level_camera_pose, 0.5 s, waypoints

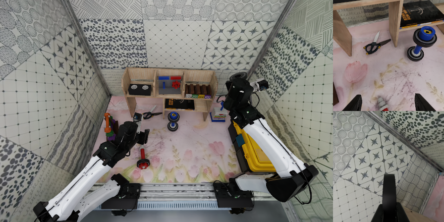R 356 415 519, 50 5 87, 49 81 -32, 16. L -125 630 375, 23 57 79, 96 1 -29, 68. Camera 881, 1 78 62, 100 -1 0
R589604380550505587549581468016 L469658344523557579596501471068

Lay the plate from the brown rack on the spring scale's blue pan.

R598649398572499570499600503000 L469658344523557579596501471069
